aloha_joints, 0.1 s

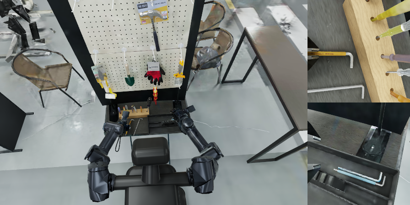R joints -24 -24 30 -81 -121 -2 -61, 564 -191 143, 47 17 -86, -81 -30 -50, 38. L joints -31 20 -36 -62 37 53 5, 541 191 24, 45 -13 -88, -29 -96 -1, 7. Camera -159 -25 1448, 55 -1 -84, -6 -100 -3
[-0.542, 0.348, -0.624, -1.089, 0.651, 0.918, 0.091, 0.06, -0.419, -0.422, 0.528, -1.417, -2.119, -0.032, -1.061, 0.35]

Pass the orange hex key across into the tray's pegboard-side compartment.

[-0.537, 0.359, -0.619, -1.134, 0.662, 0.947, 0.101, 0.00, -0.398, -0.432, 0.549, -1.499, -2.113, 0.004, -1.053, 0.36]
